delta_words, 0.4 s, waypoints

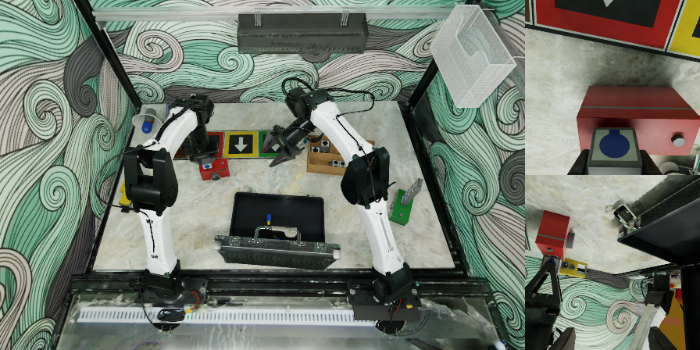R 8 726 505, -70 64 -30, 48 12 -87, 51. L -206 797 542, -2 100 0, 98 2 18, 33. Camera 888, -1 85 52, 100 2 0

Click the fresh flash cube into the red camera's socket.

R tipaway 0 open 1 L near 2 tipnear 1 close 17
